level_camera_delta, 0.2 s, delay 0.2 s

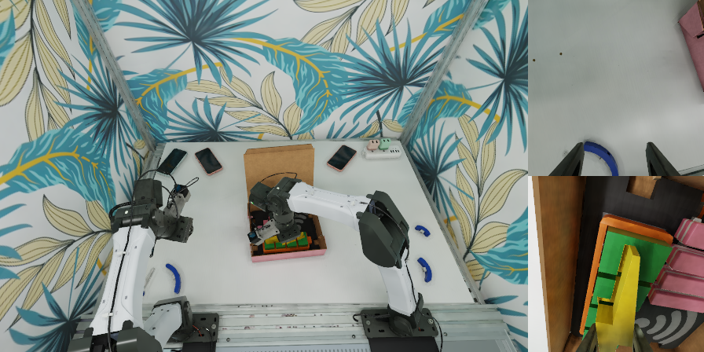R 57 785 377, 8 100 3, -35 0 94, 26. L -252 688 356, 11 91 40, 97 -1 -24, 52. Camera 859, -1 78 62, 100 2 0

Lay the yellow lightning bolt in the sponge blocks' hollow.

R502514499498500504493 L500500500500500500499
